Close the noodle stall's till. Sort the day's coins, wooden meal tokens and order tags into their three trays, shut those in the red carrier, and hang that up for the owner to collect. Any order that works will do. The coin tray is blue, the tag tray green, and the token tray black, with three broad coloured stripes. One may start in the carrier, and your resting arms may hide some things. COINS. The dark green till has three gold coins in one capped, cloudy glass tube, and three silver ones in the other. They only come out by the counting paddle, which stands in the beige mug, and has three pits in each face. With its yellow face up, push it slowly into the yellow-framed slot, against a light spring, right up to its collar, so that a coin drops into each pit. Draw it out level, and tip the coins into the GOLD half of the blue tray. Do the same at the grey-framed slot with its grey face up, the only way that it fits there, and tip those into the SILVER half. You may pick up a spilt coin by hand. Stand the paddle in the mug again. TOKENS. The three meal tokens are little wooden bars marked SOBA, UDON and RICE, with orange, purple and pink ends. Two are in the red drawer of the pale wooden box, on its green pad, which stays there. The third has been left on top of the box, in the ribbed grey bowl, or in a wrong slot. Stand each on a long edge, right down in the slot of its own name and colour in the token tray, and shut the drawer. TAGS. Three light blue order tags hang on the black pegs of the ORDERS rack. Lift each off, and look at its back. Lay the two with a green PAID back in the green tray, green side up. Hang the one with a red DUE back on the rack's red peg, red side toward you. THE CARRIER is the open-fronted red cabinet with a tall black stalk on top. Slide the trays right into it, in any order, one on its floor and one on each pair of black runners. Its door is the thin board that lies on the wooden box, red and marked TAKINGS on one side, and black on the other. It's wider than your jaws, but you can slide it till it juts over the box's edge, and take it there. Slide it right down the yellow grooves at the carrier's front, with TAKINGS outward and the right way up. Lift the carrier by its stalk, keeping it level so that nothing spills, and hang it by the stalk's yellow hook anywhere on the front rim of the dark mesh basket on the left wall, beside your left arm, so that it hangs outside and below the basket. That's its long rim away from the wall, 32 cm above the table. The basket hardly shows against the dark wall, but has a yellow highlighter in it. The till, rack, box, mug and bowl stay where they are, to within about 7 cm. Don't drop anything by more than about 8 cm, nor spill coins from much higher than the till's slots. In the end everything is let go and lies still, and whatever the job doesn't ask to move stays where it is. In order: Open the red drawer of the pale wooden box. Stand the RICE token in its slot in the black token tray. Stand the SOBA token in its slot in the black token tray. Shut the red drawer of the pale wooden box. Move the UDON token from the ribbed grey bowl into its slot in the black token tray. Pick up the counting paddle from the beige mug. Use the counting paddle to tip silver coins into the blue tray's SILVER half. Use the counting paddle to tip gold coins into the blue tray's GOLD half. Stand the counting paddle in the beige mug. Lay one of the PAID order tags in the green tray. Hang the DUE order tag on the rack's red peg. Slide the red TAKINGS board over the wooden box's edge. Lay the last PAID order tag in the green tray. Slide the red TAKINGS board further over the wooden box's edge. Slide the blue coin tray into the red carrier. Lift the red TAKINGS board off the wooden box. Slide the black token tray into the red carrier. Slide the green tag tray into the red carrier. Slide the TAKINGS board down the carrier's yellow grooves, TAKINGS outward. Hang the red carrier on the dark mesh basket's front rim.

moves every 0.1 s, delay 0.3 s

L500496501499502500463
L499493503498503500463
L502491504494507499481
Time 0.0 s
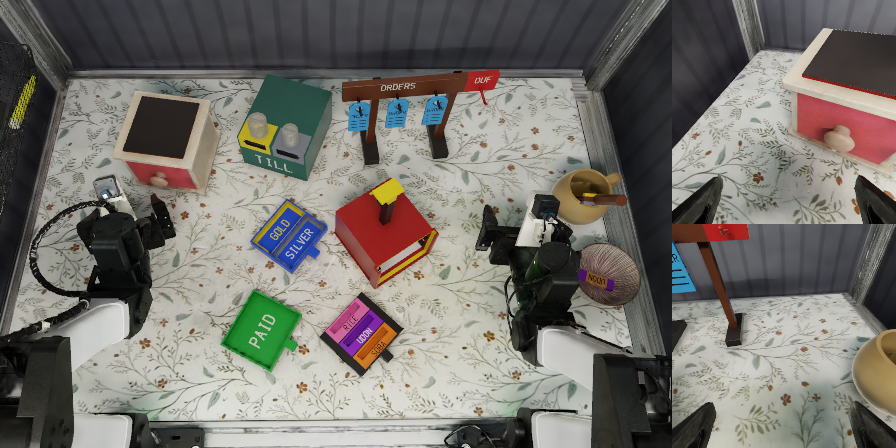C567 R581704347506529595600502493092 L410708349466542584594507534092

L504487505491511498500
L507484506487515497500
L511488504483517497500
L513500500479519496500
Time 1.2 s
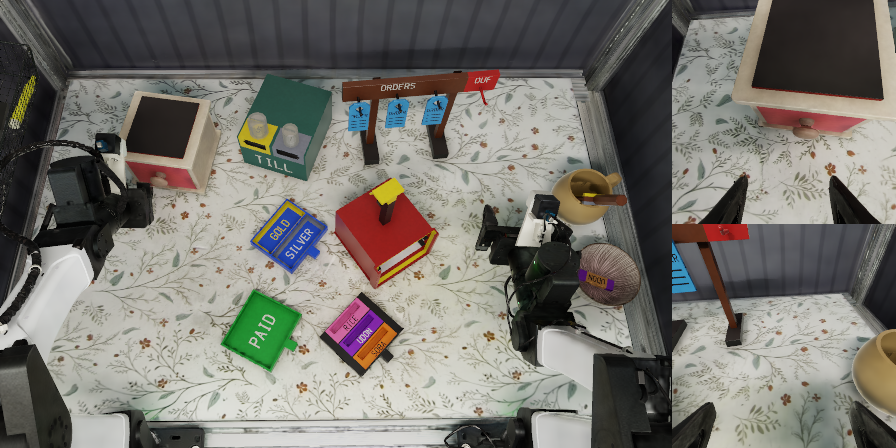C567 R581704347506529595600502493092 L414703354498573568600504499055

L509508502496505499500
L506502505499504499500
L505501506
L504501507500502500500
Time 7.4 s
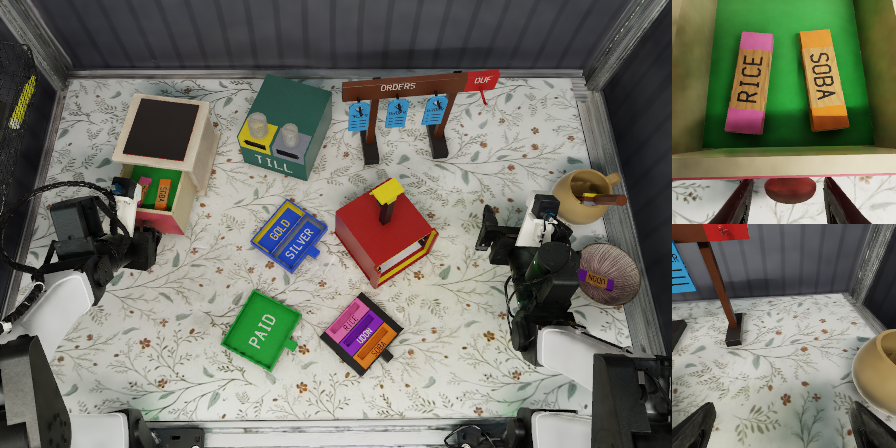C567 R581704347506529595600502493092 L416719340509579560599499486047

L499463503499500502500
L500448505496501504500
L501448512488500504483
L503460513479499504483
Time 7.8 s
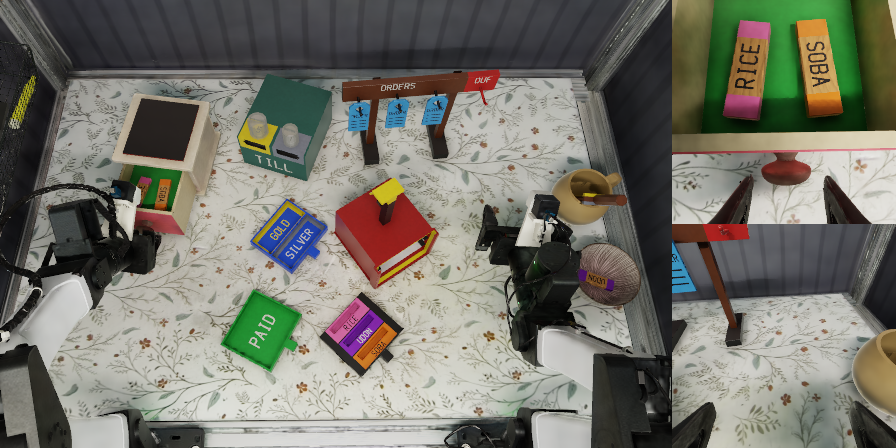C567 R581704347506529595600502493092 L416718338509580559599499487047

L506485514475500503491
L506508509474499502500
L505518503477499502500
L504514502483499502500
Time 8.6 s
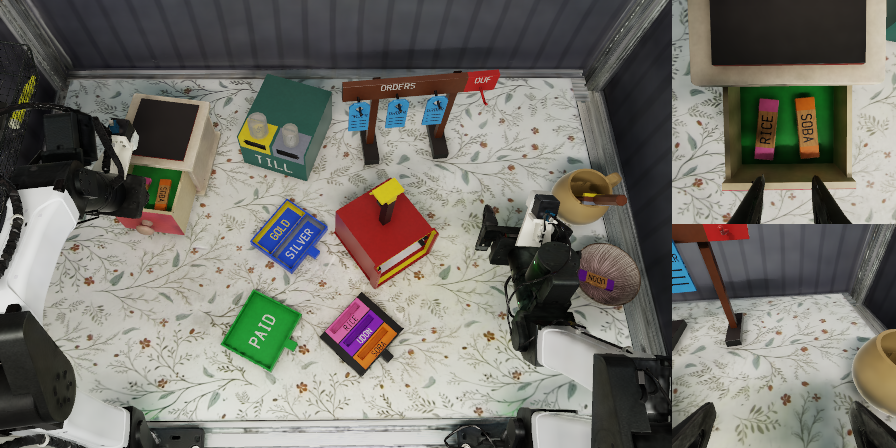C567 R581704347506529595600502493092 L417700349505592539599500487031

L503505510495502501500
L503504511495502501500
L504504510496502501500
L504504507497502501500
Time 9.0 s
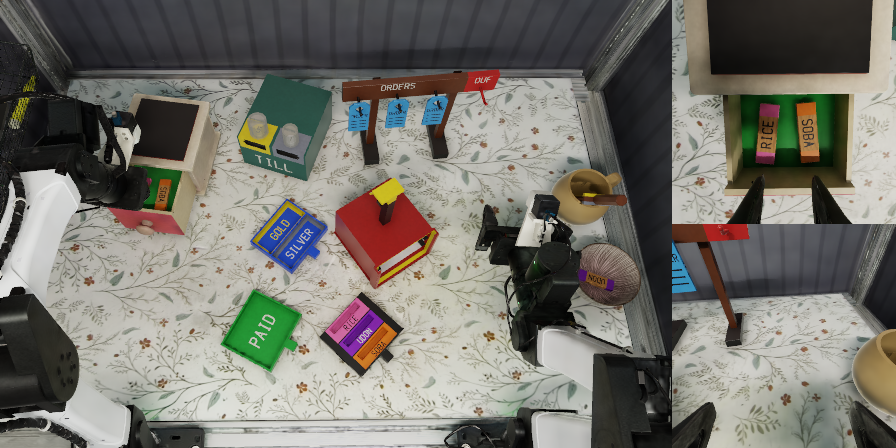C567 R581704347506529595600502493092 L417700351505594534599500487031

L504504504497501502500
L503504503
L502504504
L502504505
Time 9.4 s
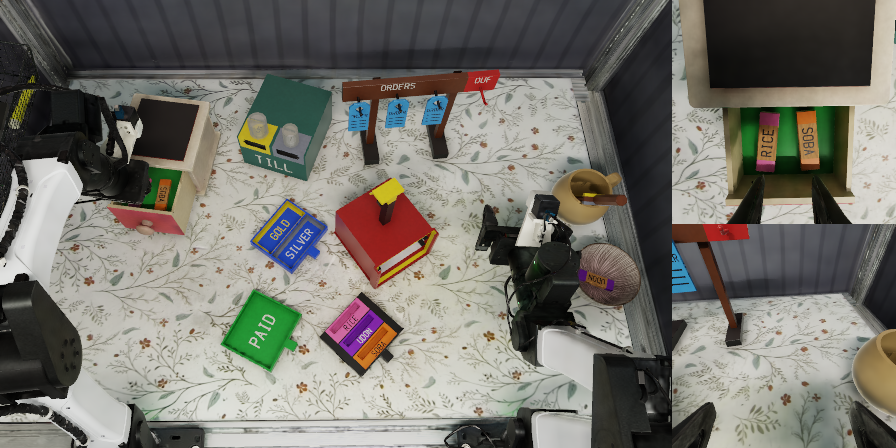C567 R581704347506529595600502493092 L417700353505595532599499487031

L502504506
L502503505
L501502502
hold
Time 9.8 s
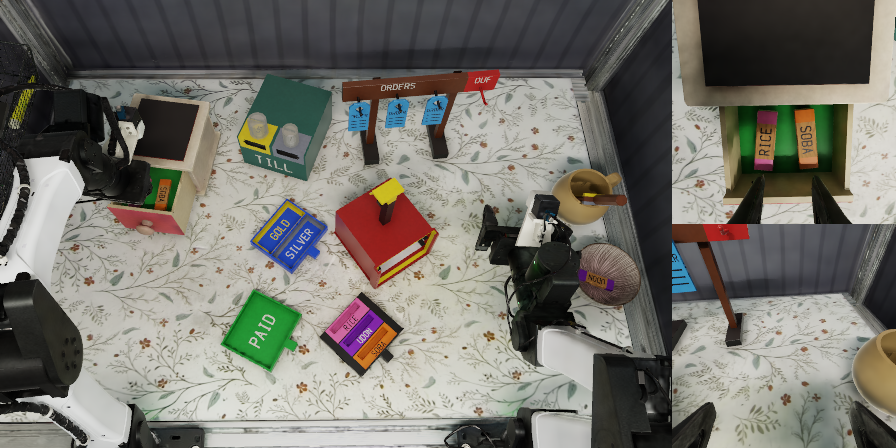C567 R581704347506529595600502493092 L417701353505595530599500486031

hold
hold
hold
L499500501500502501500
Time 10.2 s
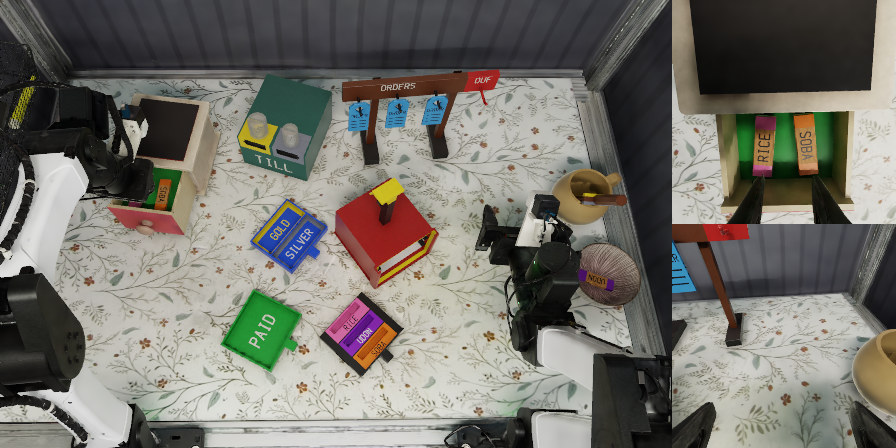C567 R581704347506529595600502493092 L418701354504595530599500486031

L497501502499504502500
L494503505495505506500
L490506506492507509500
L489508505490507511500
L488510501489508512500
L491514496490506509500
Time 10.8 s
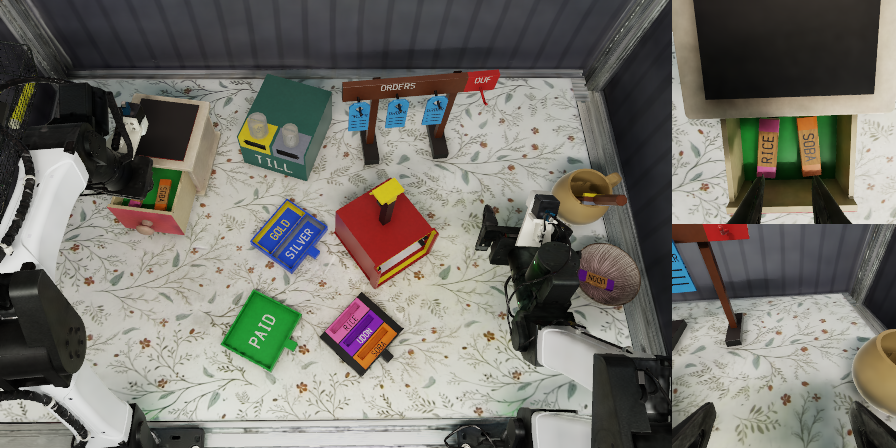C567 R581704347506529595600502493092 L417701356502596528599503484031

L493516494492505507500
L496517493494504504500
L497514495496503503500
L499515495497503502500
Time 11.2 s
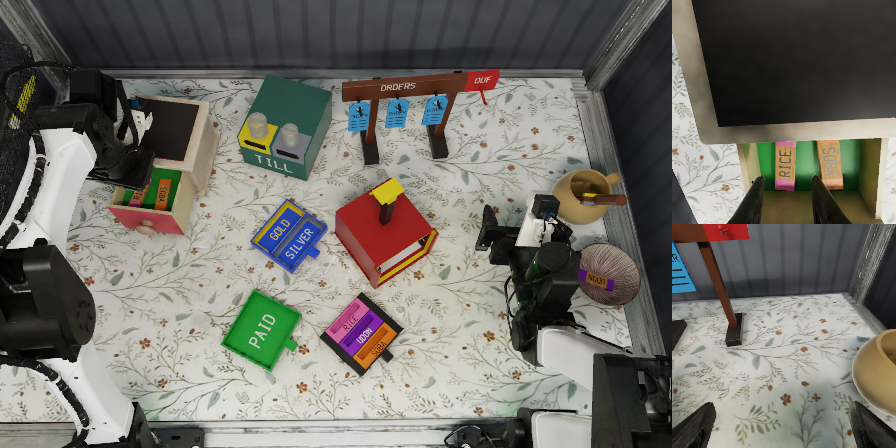C567 R581704347506529595600502493092 L414704359494598521597510479031

L499517495497502501500
L500519495497501501500
L500518497
L500517498
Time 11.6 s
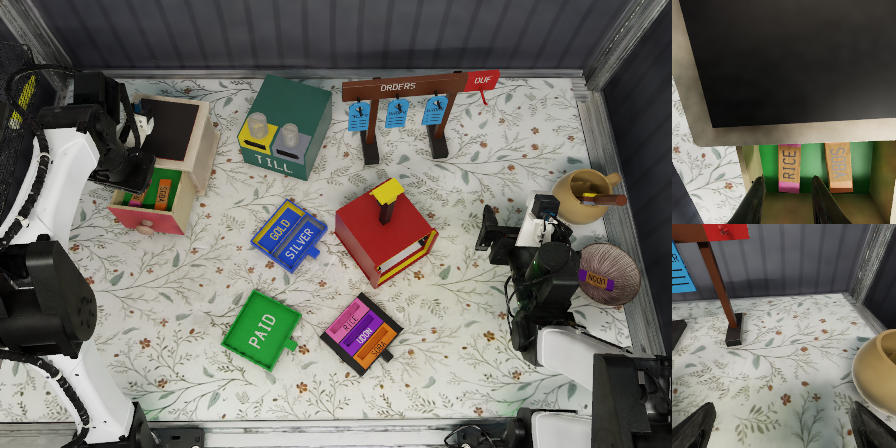C567 R581704347506529595600502493092 L413706358492598519597512478031

L500515498
L500512498
L500510497
L500510497
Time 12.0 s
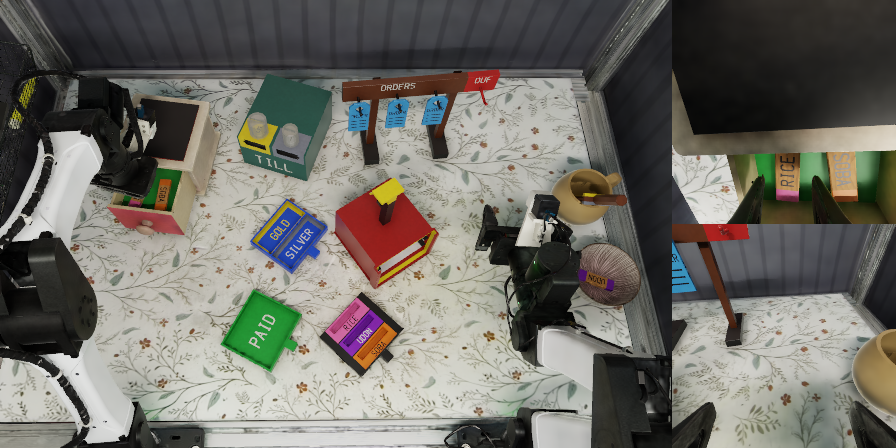C567 R581704347506529595600502493092 L413709358491598518597513477031

L500510496
L500510496
L500508496
L500505498
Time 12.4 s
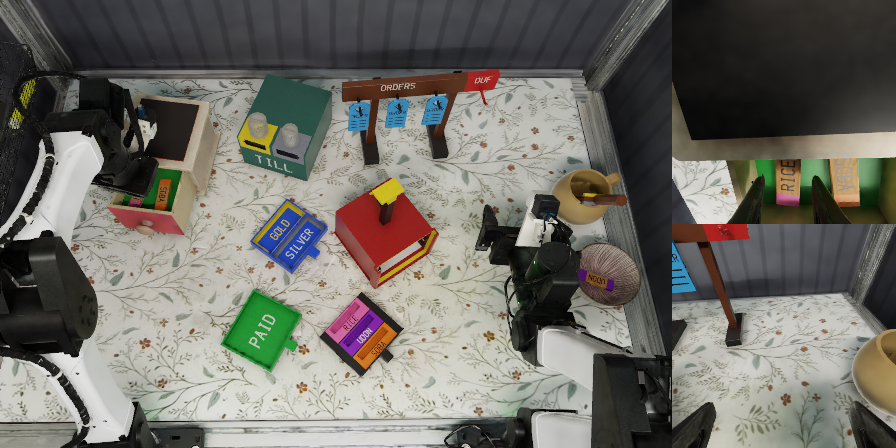C567 R581704347506529595600502493092 L413709358491598518597513477031

hold
hold
hold
hold
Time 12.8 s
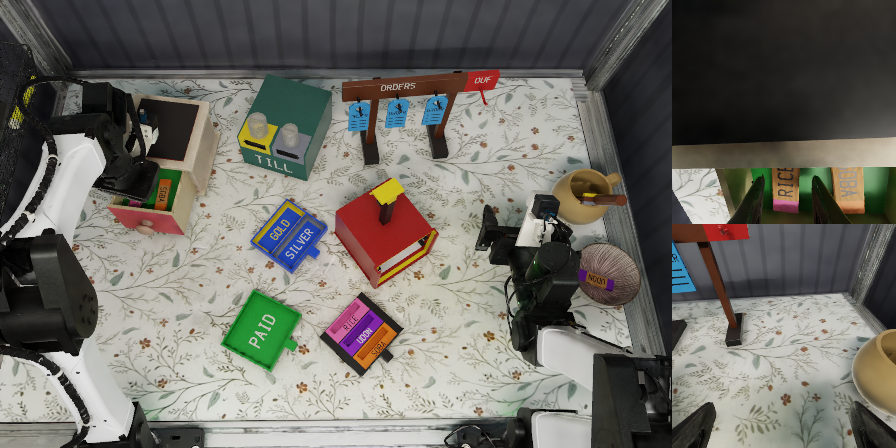C567 R581704347506529595600502493092 L413711357491598516597512477031

L500501500501499500500
L500503501
R497496500499500502495 L500503500
R494491499498500503495 L500502501
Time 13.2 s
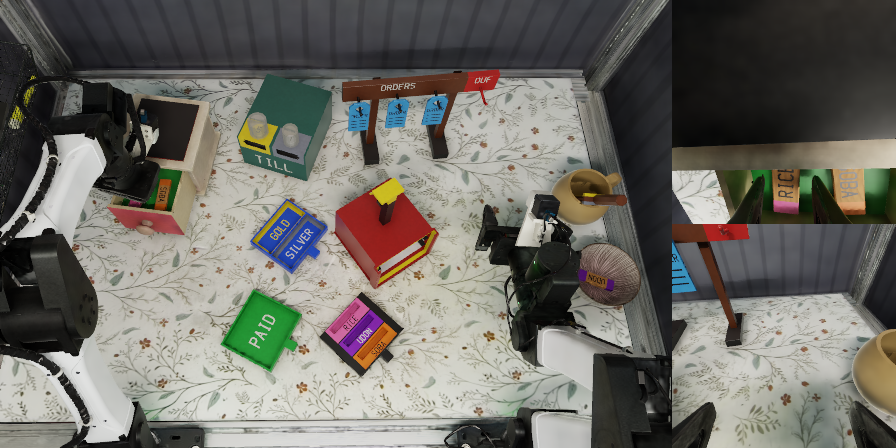C567 R581704347506529595600502493092 L413712357491598517596513477031

R488487495493500507500
R483481493490500511500
R478483489484500515500 L500498501501499499480
R476493483478499517500 L500498500500499499480
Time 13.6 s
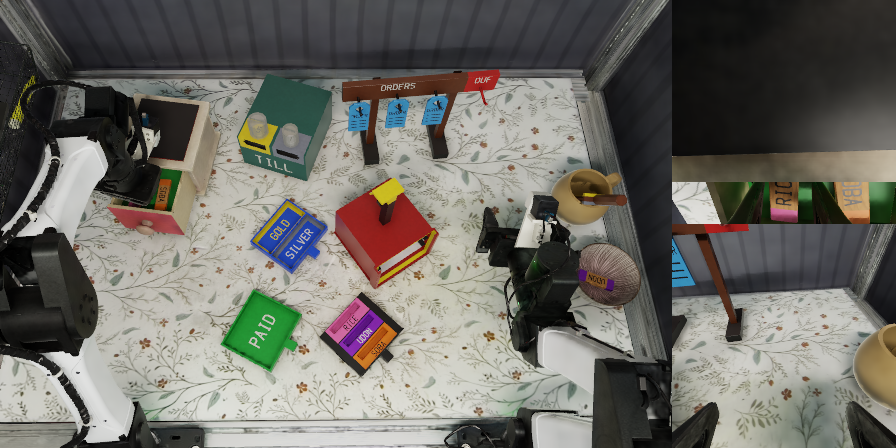C567 R580704346505532595600503494087 L413713357491598516596513477031

R476502478472499518500 L500498500500499500489
R476506474470500518500 L500498501501500500492
R475507472469500518500 L498487498501499500492
R474506471470500518500 L496477495502499500492
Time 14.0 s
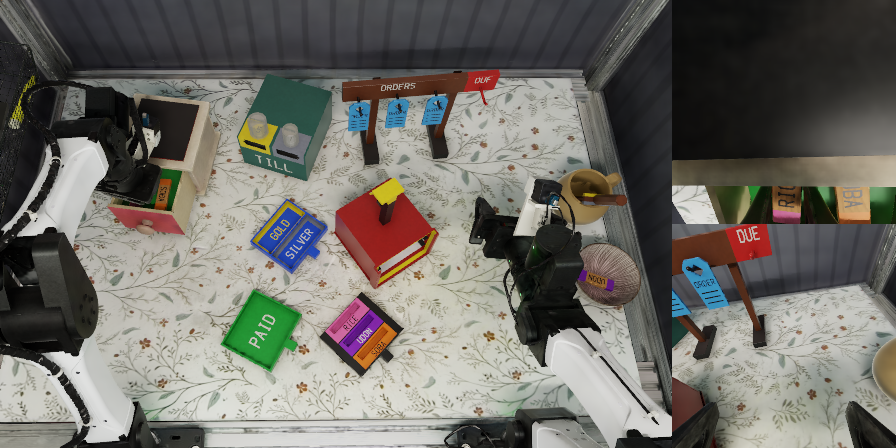C567 R573694345498540592599515495087 L413714357491598517596513476019

R475505471470500518500 L495469494
R474503472470500518500 L495462494
R473501472470500518500 L497455497503499499490
R472499471471500518500 L498452498503498499490
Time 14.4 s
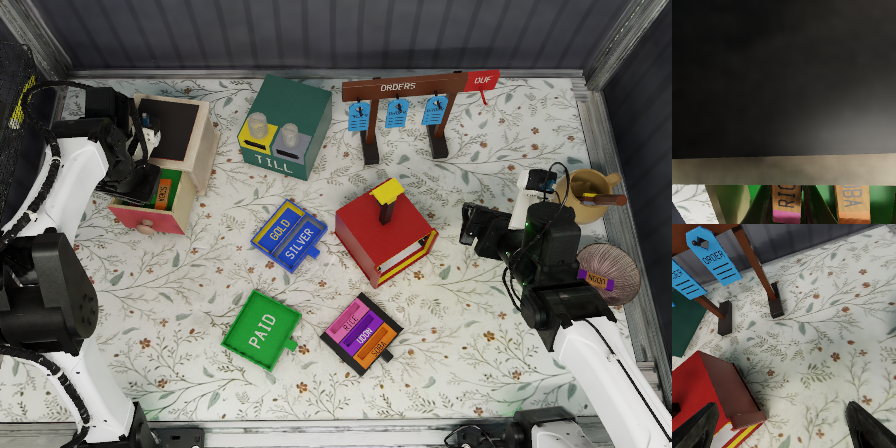C567 R565693340489561579595529491087 L413713357491598516596513476019

R472496470472500518500 L506450499505498496490
R473494470472500518500 L513449500507497494490
R480496476479500514500 L513459498506497494490
R482497478481500512500 L523469492507496491490
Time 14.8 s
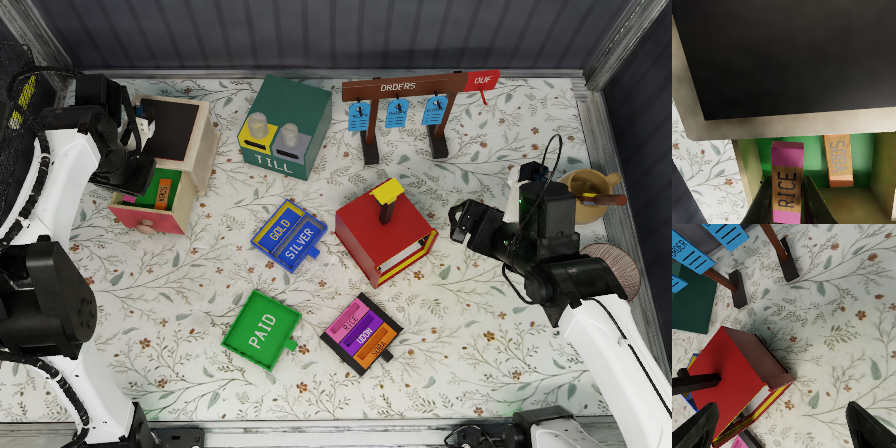C567 R558691335478575562590541482087 L413704357491598517596513477019

R482496478482500512500 L535479485508495489490
R480492480482499512500 L543485481510495487490
R479489481482499513500 L546484483512494486490
R479490480482499513500 L545481490515492485490
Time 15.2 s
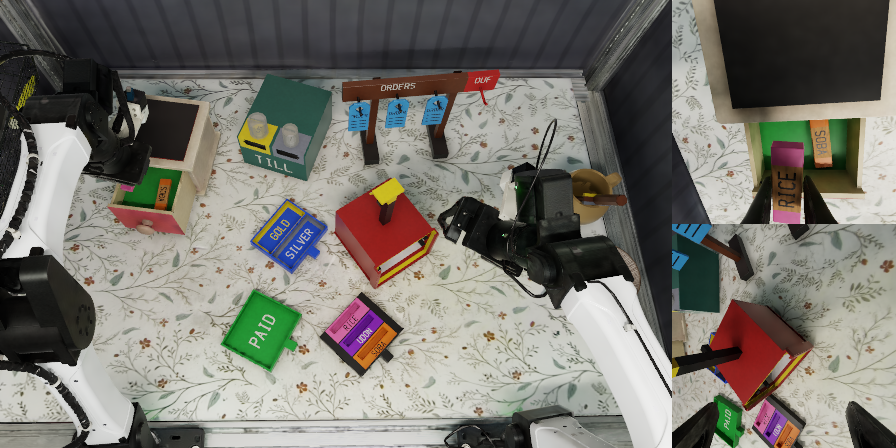C567 R552689329468582547584548474087 L416696357495597522598509481019

R479490480482499513500 L544479493516491485490
R479490479481499513500 L544479493516491485490
R478489479481499513500 L544479493516490485490
R479488479481499513500 L542480493516490485490
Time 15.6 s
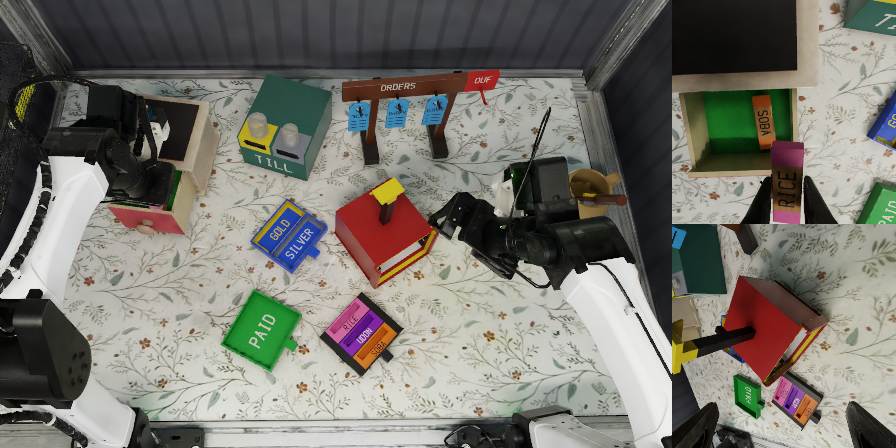C567 R547686326458584535578553467087 L430695348504596528599500485019

R479488479481499513500 L542480494516489485490
R479487479481500514500 L542479494517489485490
R479487479481499513500 L540479496517489485490
R479488479482499513500 L539479496517489485490
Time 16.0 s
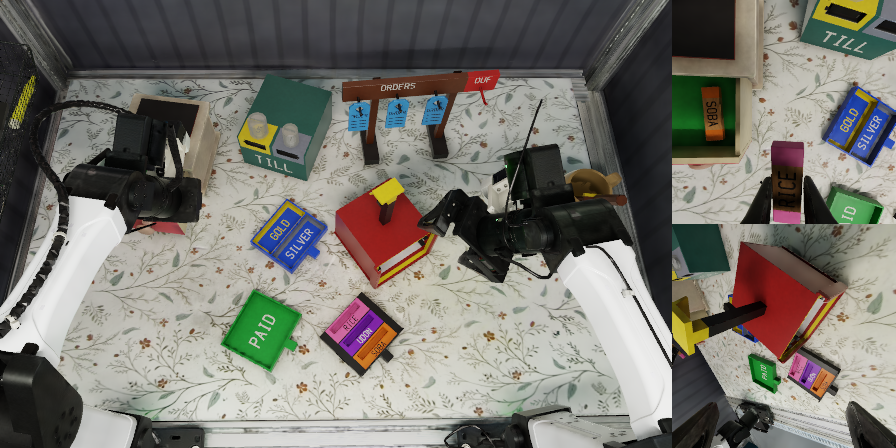C567 R542684323449583522572555459087 L444693342513591539599490492019

R479488480483499512500 L538479497517488484490
R480489481483499512500 L539479497517488484490
R485490485486500509500 L527480501514490487490
R486496489490500507500 L526480502514490486490
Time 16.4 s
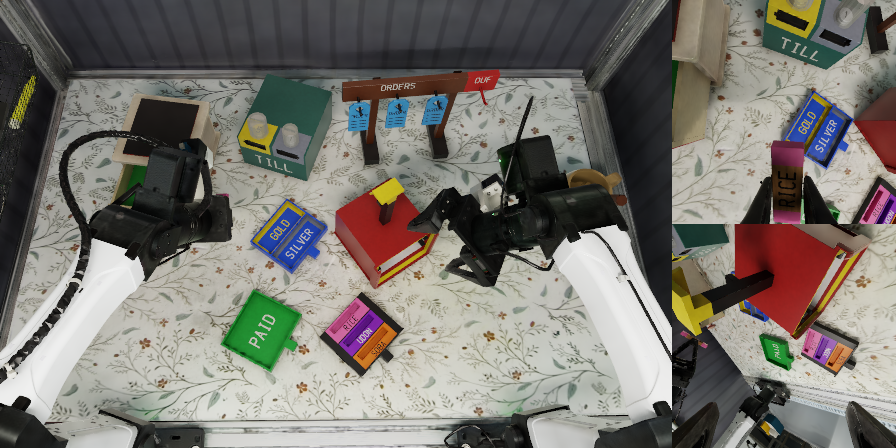C567 R536681319440579510566556451087 L458692337521584550597478496019

R486503490493500505500 L529480501514489485490
R485508492495500504500 L536482495515489484490
R489508493495500503500 L528480499513492487490
R492505495497501502500 L526482501513490487490
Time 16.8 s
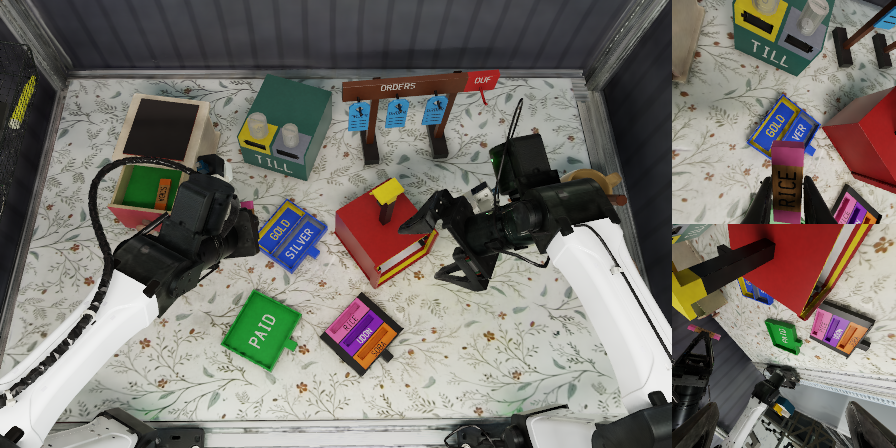C567 R532680317435576503562556446087 L468691333526577559595468500019

R493502497 L528484502514489486490
R493503496 L536490496514489486490
R494502496 L528489499512491488490
R496501496 L526487502512489487490
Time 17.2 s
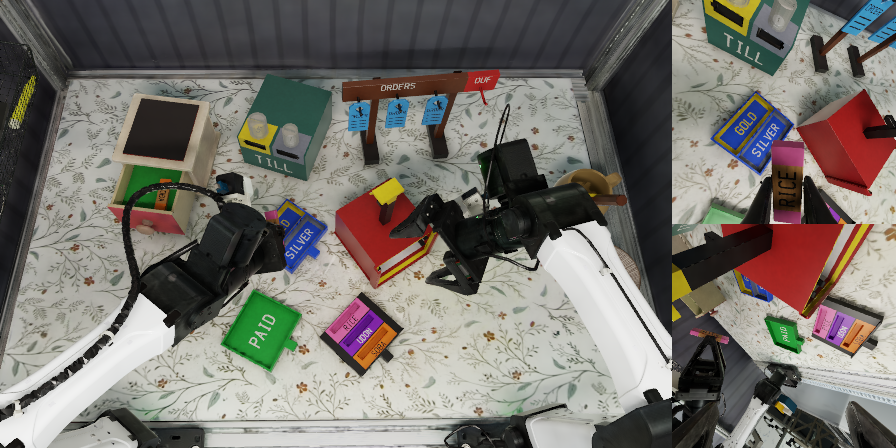C567 R530682316434575502562556444087 L478691330530570564592460501019

R498501495 L528487500513488485490
R499502495 L535488495514488484490
R499502494 L527489498511491487490
R499501494 L525483501512489485490
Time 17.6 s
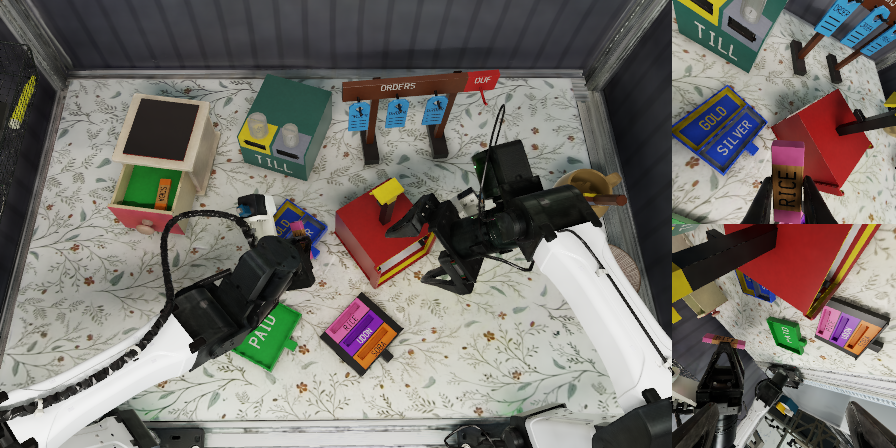C567 R528683316433575502561556444087 L490691325533560573587451501019

R499500495 L527479502513488483490
R499499496 L536479497514489482490
R499499496 L527481498511491486490
R499499496 L524479500512490485490
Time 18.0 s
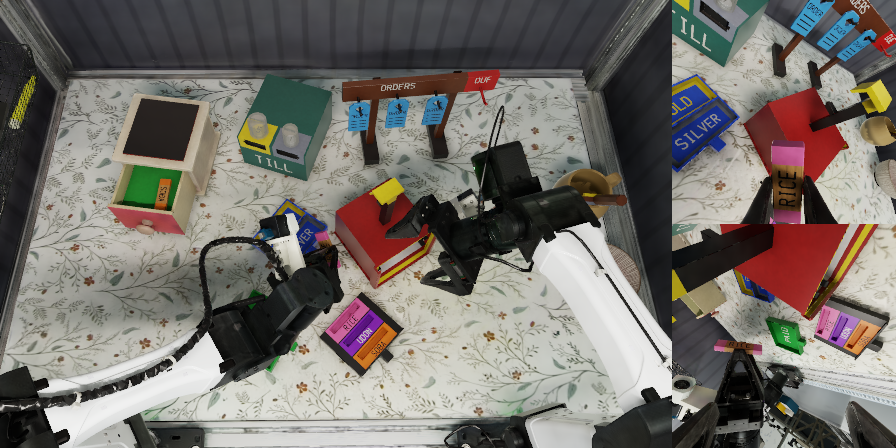C567 R528683316433575502561556444087 L500691321535550579581442501019

R500500497 L524475501512490485490
R500499498 L527476499512491485490
L527478497511492486490
L518478501509493488490
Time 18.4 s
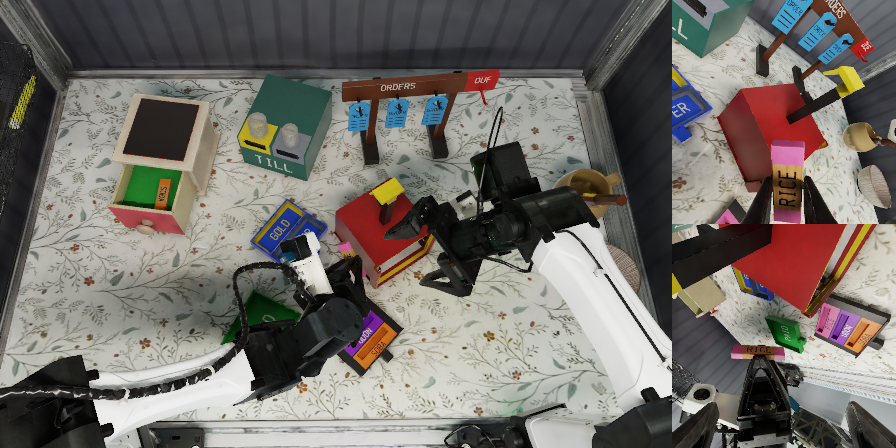C567 R528683315433574501561556443087 L510692318535540585576435500019

L514480503507494489490
L511482503506495491490
L512485501505496492490
L512487499504497494490
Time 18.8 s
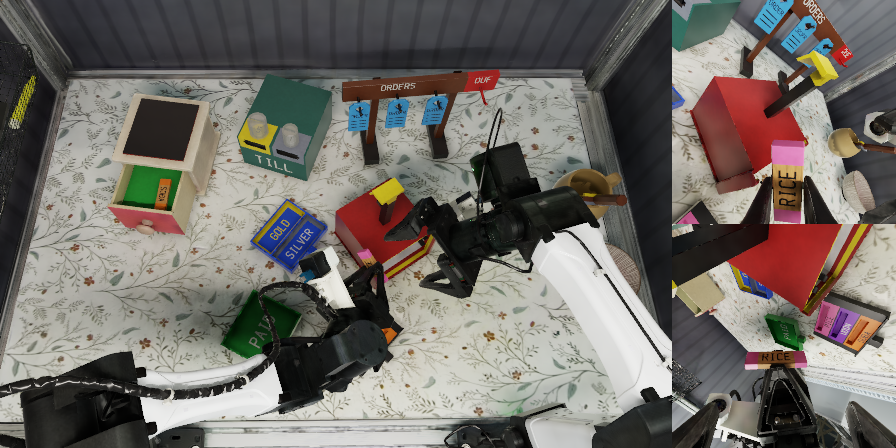C567 R528683315433574500561555443087 L517692315534532588572430497019

L509487501503498494490
L505489502503498496490
L502492503503498498490
L500496502502498500490
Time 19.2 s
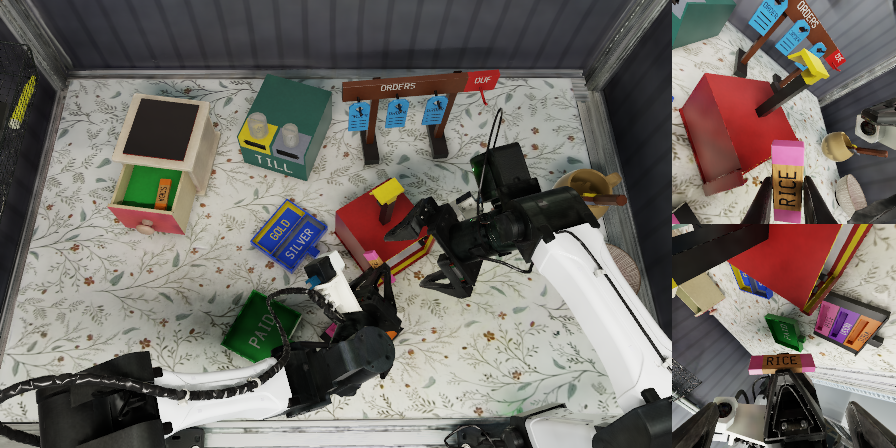C567 R528683315433574500561555443087 L519691314534528590569428497019

L500497502
L500497502
L500497502
L500497502
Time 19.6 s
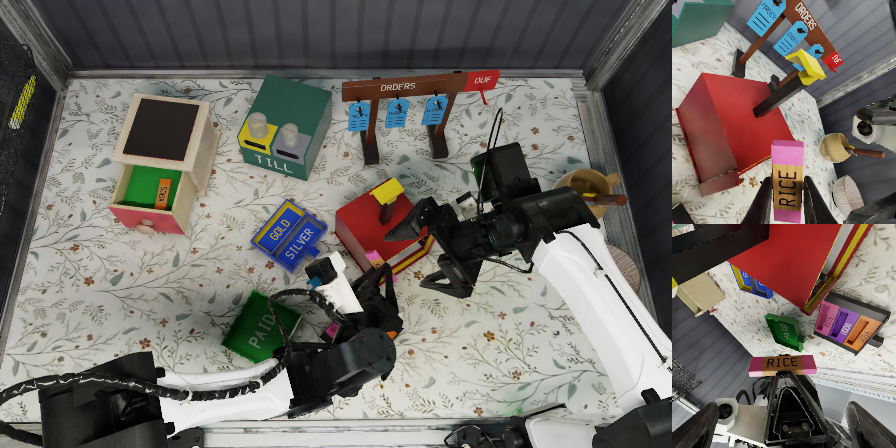C567 R528683315433574500561555443087 L520691314534527590568427496019

L500497501
L500497501
L500497501
L501497501
L502496501
L502496500
L502497500
L502496500
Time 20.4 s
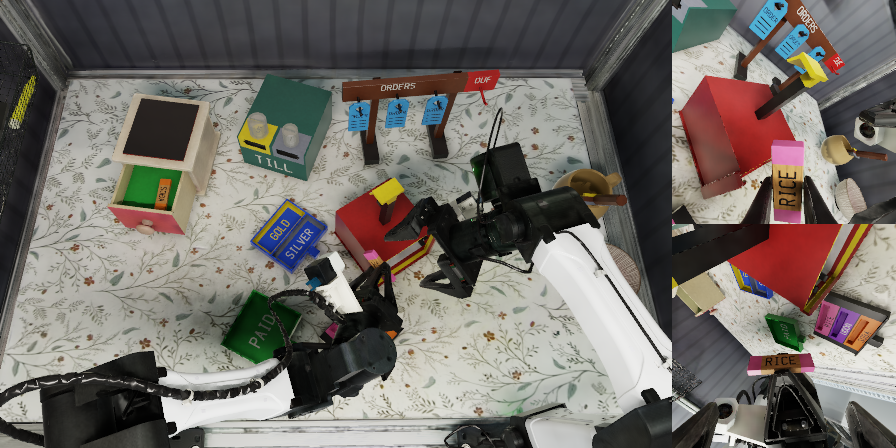C567 R528683315433574500561555443087 L519691315532527591569428497019

L502497501
L501498501
hold
hold
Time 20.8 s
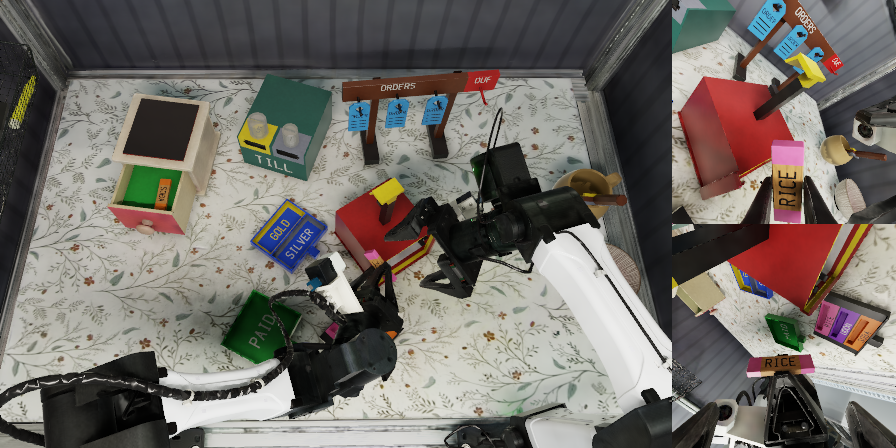C567 R528683315433574500561555443087 L520690315532526591569428496019

hold
R497502501502498502500
R494505501502496503500
R490510503502494505500
R487514503502493506500
R487516502501493505500
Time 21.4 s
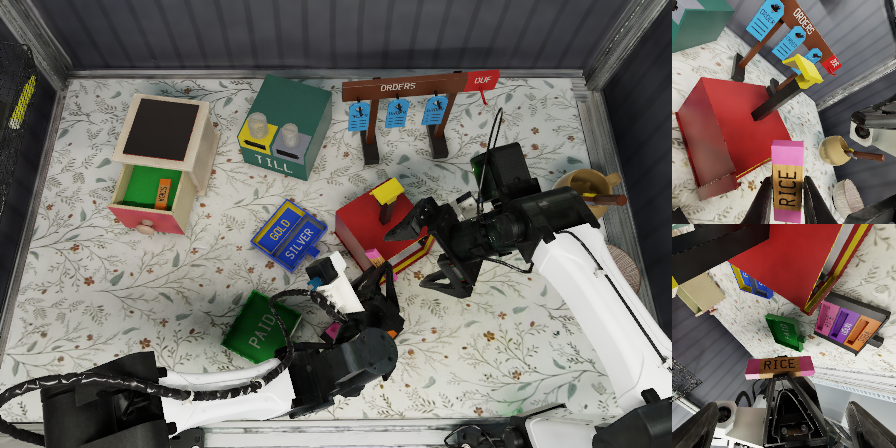C567 R528683315433574501561556443087 L520690315532526591569427496019

R488518503500495503500
R490517503500497501500
R491516503499499500500
R494514502
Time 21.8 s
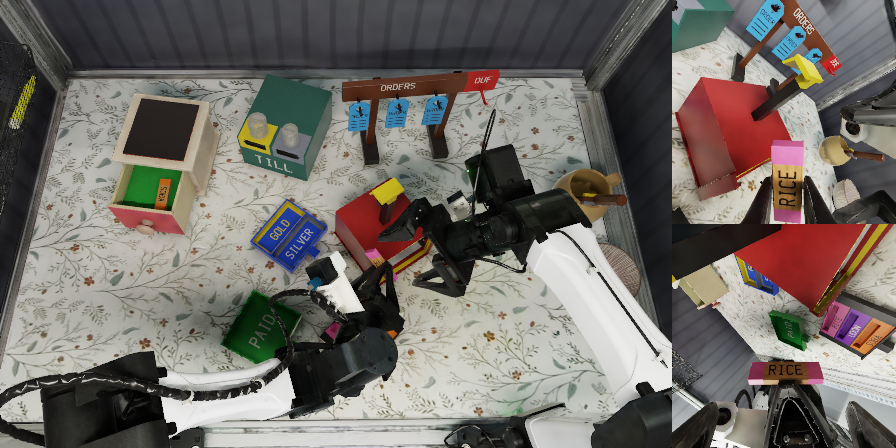C567 R525684315430571499560559446087 L520690315532526591569427496019

R494515503
R494516502
R494517502
R495516502
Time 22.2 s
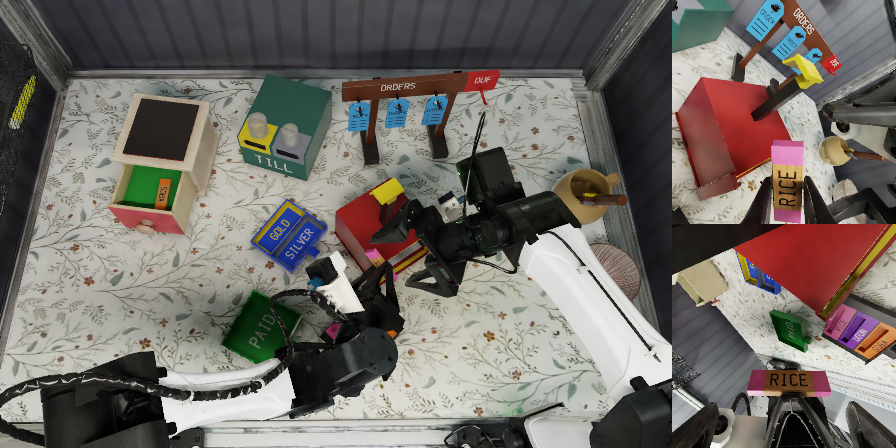C567 R523686316429570499560561448087 L520690315532526591569427496019

R498514502
R498511501
R498510500498500500500
R498510500498500500468
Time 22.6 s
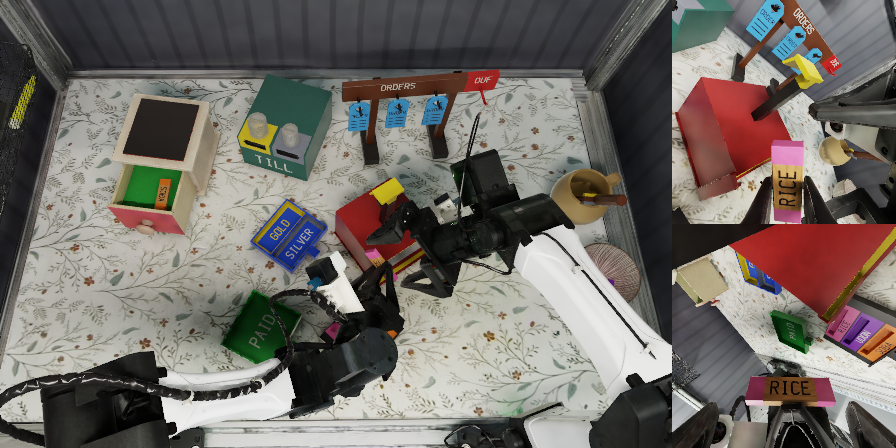C567 R521687316428570499560561448087 L520690315532526591569427496019

R498510500498499500468
R498509500498499500483
R498508501
R498508501
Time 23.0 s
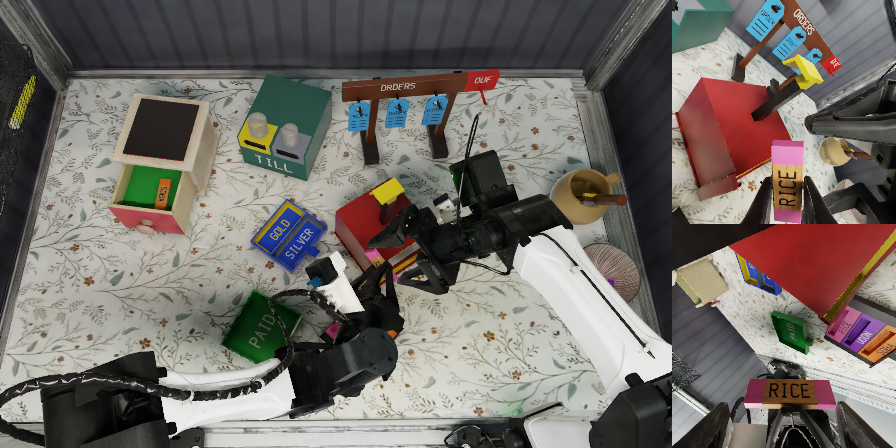C567 R521688316428570499560561448072 L520690315532526591569427496019

R498508501
R499507501
R499505500 L501498500
R500503500 L501496499
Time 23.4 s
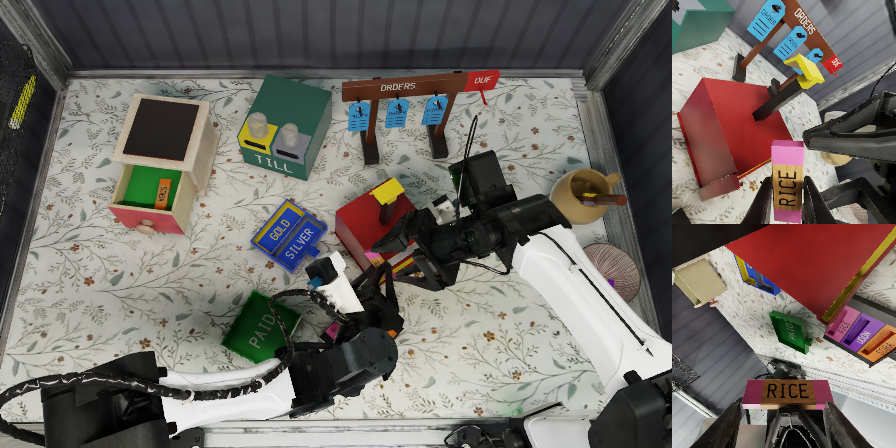C567 R521689316428570498560560447056 L520690315532526591569428496019

R500502500 L502496499
L502495499
L502495499
L502495499
